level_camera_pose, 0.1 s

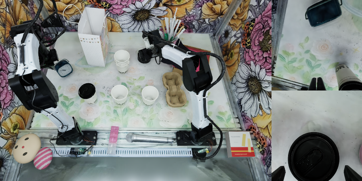R 87 819 690, -25 81 53, 90 0 43, 88. L -396 689 487, -3 100 8, 93 0 36, 5. Camera 889, 2 89 46, 100 -2 0
R522705423475581553590500543088 L401672372497600508593500536005

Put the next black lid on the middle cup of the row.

R520705426473579556590500543088
